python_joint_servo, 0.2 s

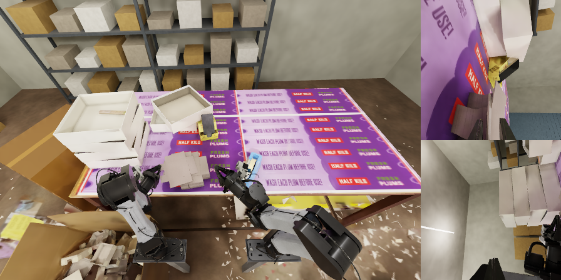R joints 37 69 9 72 -9 101, 253 -8 239, 69 70 19, 1 25 -97, 0. L joints 29 113 17 82 48 -71, 357 288 79, 93 -33 -16, 10 -19 98, 18. Camera -125 6 860, 65 2 -76, 0 -100 -2
right.servo_j([0.646, 1.211, 0.153, 1.249, -0.151, 1.766])
right.gripper.move(0.000)
left.servo_j([0.513, 1.965, 0.299, 1.427, 0.839, -1.245])
left.gripper.move(0.018)

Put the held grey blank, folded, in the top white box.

left.gripper.move(0.016)
